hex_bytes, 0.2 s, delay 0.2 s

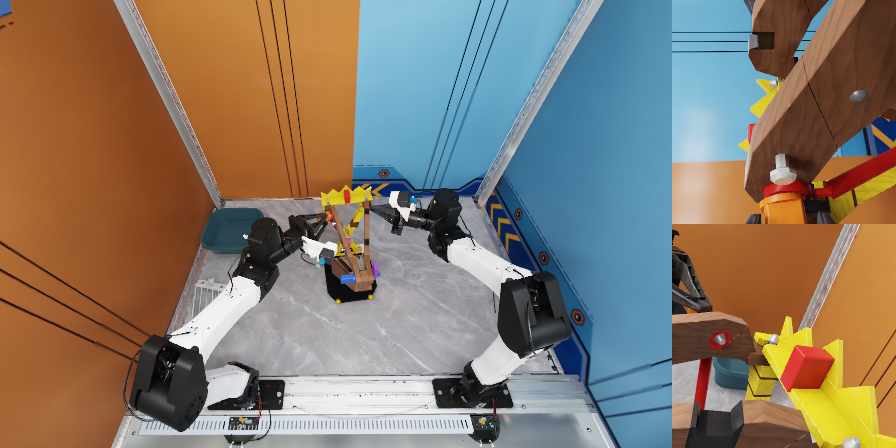R 98 567 532, -95 0 31, 29 -35 89, 0. L -43 568 493, 73 6 68, -4 100 -5, 26. Camera 876, -1 76 64, 100 1 0

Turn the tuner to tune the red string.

7FB7FF8008017FB809FFF8067F58067F88117FDBAA
